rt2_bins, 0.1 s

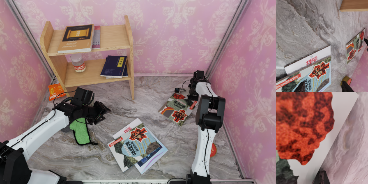R 550 -412 13, 40 -7 -91, 90 -17 41, 0. L 316 108 157, 37 -52 -77, 45 -63 64, 51. Camera -121 -53 877, 63 0 -78, 0 -100 0

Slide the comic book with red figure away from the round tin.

0 126 129 128 129 129 128 255 128 128 128 128 128 128 114
